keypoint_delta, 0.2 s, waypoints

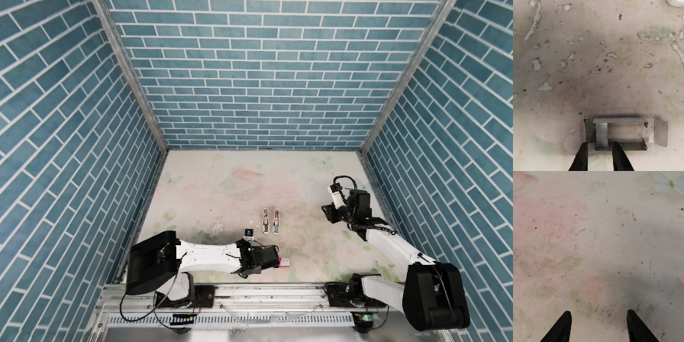R 317 785 453, -26 68 68, 94 1 35, 49. L -24 849 246, -1 95 33, 100 3 -5, 22. Camera 884, 1 77 63, 100 -1 0

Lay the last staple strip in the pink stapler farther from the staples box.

R500500500504500502496500498 L502501504508499501499500503
